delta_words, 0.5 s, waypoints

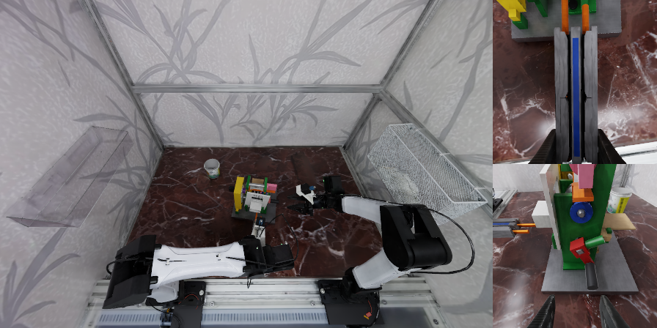R 191 690 359, -93 34 15, 16 0 99, 44. L 32 689 174, 3 89 45, 98 6 -18, 36. Camera 800, 0 77 64, 100 0 0

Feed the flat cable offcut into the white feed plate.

R right 0 open 1 L left 14 down 1 near 27 tipnear 2 ccw 1 tipleft 1 close 11
